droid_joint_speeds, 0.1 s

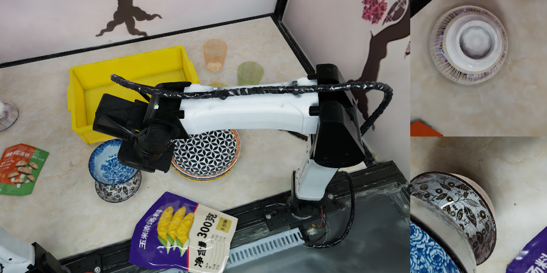R joints 65 99 84 -54 -1 91, 168 56 148, 14 33 -93, -41 -84 -36, 4. L joints 14 113 106 -58 -1 -34, 459 426 173, 41 14 -90, 70 -68 21, 75. Camera -112 -12 711, 48 -15 -87, -29 -96 0

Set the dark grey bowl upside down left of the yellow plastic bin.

[-0.12, -0.23, -0.41, 0.27, -0.11, 0.09, 1.00, 0.01, -0.49, -0.57, 0.40, 0.34, -0.18, 0.18]
